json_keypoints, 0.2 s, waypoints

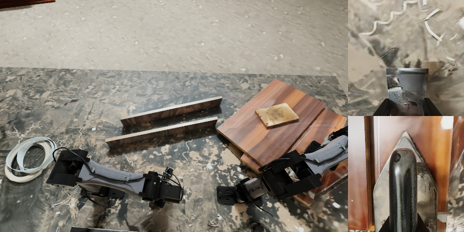R 122 -570 175, 8 -15 -99, -67 -74 6, 23. L -24 53 49, 1 -2 -100, -45 -89 2, 40. Camera -116 -23 897, 51 2 -86, 4 -100 0
{"right": {"points": [112.6, -551.2, 293.2, 136.1, -554.0, 173.6, 107.4, -585.5, 176.3]}, "left": {"points": [-25.0, 55.4, 168.8, -37.8, 26.0, 49.3, -10.7, 79.6, 48.3]}}

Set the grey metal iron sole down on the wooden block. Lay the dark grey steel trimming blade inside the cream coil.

{"right": {"points": [133.0, -550.1, 339.1, 156.0, -579.1, 224.5, 142.3, -593.4, 227.1]}, "left": {"points": [12.7, 74.3, 202.8, 8.6, 66.5, 82.7, 16.1, 85.1, 82.9]}}
